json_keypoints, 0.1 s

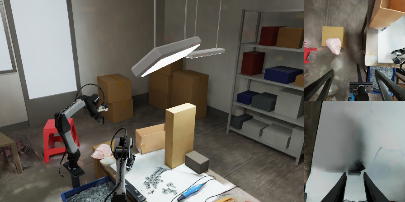R 301 7 21, 7 6 -100, 90 43 9, 39. L 276 354 296, 46 0 -89, -2 -100 -1, 93. Camera -526 -1172 1089, 62 70 -35, 75 -67 0
{"right": {"points": [292.1, -0.1, 140.8, 274.4, -5.2, 18.6, 327.7, 19.9, 24.1]}, "left": {"points": [221.8, 353.5, 402.8, 275.4, 297.1, 295.4, 277.5, 410.2, 296.6]}}

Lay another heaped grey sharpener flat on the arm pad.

{"right": {"points": [290.8, -0.1, 136.7, 275.1, -7.7, 14.4, 328.4, 17.1, 20.2]}, "left": {"points": [221.8, 353.5, 402.8, 275.4, 297.0, 295.4, 277.4, 410.2, 296.5]}}
